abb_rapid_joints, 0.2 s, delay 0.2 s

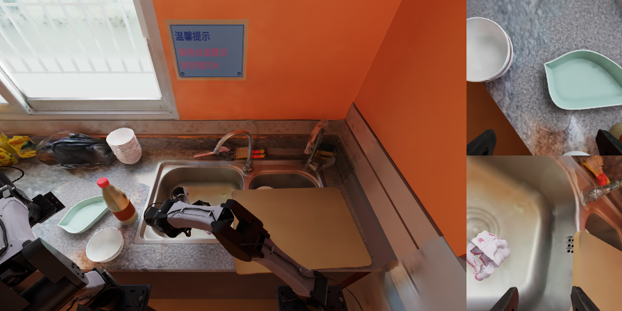R joints 68 142 116 -71 54 46, 295 55 61, 71 -39 -59, 14 -74 65, 47. L joints 50 69 61 -52 0 -4, 187 542 191, 30 39 -87, 81 -59 2, 90. Camera -124 -66 818, 68 0 -73, 0 -100 0
T_ROB_R: MoveAbsJ [67.6,142.2,116.1,-71.3,54.0,46.2], vmax, fine, tool0;
T_ROB_R: g_MoveTo 47.3;
T_ROB_L: MoveAbsJ [50.0,68.9,61.2,-52.1,-0.1,-3.7], vmax, fine, tool0;
T_ROB_L: g_MoveTo 90.0;

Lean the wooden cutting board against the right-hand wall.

T_ROB_R: MoveAbsJ [65.1,142.5,108.5,-69.6,64.7,43.8], vmax, fine, tool0;
T_ROB_R: g_MoveTo 41.6;
T_ROB_L: g_MoveTo 90.4;
